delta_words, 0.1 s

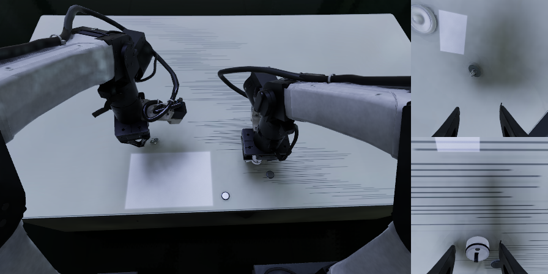R 144 544 233, 1 100 -2, 100 -1 4, 50. L -145 495 268, -1 100 -3, 22 -2 -98, 46. Camera 561, 2 88 47, 100 -3 0

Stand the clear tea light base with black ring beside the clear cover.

R right 0 tipaway 0 close 1 L right 8 up 4 tipaway 1 ccw 25 close 1
